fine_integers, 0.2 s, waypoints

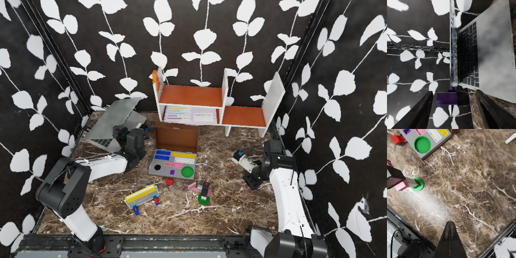R 226 -284 152, 29 29 -91, 71 -71 0, 0. L 432 273 177, 73 65 -18, -5 -22 -97, 77. Camera -131 -64 882, 65 -1 -76, 0 -100 2
22553,-28399,15242,-27019,-11176,-5827,0,43227,27301,17674,-16952,6307,-7051,7662

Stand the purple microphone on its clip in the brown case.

22553,-28405,15258,-27004,-11168,-5831,0,43033,27668,17716,-16911,6371,-7039,7720
